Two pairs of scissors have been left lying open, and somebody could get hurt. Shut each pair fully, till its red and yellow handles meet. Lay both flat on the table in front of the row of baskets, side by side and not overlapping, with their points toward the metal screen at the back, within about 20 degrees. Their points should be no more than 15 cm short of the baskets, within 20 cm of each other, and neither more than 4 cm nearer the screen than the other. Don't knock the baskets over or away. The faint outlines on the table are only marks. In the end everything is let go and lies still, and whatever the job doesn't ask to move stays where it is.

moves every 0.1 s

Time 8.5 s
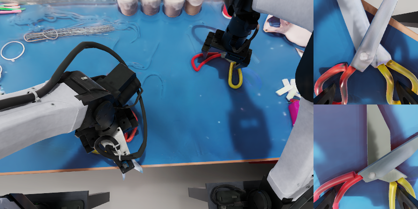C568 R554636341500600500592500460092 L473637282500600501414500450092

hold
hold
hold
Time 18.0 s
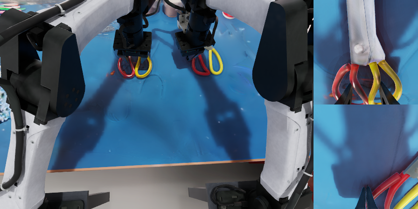C568 R529636344500600500596500528000 L486635341499600499600501495039

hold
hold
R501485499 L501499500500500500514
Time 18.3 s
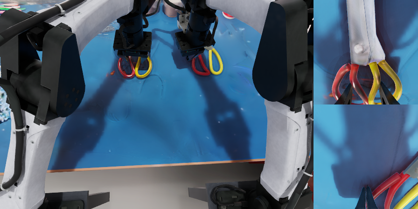C568 R529636344500600500596500528000 L486635341500600499600500495039

R502470499 L500499500500500500508
R501467502 L500499500500500500506
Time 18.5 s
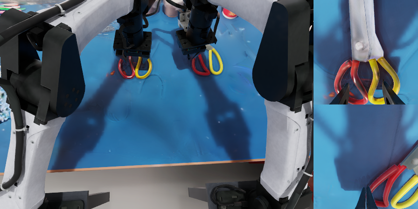C568 R529632343501600497596500528000 L486635341500600499600500495048

R507462503504504501500
R515458500503507501500
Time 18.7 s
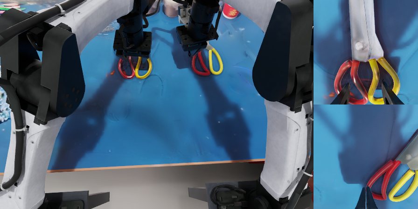C568 R529629342501600496596500528000 L486635341500600499600500495047

R520453498504509501500
R529462501507513502500 L501496501
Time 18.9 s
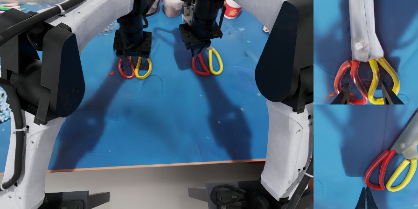C568 R531626341502600494597500526000 L486635341500600499600500495047

R539475499507517502500 L501494502
R539488493504517501500 L502492504
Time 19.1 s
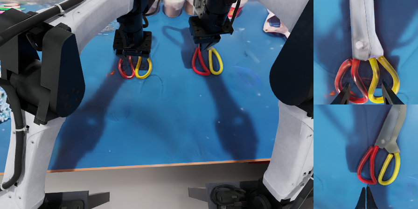C568 R537621342500600499599500516000 L486634341500600499600500495047

R526511491501512501500 L502487504
R513526493501506500500 L501483502
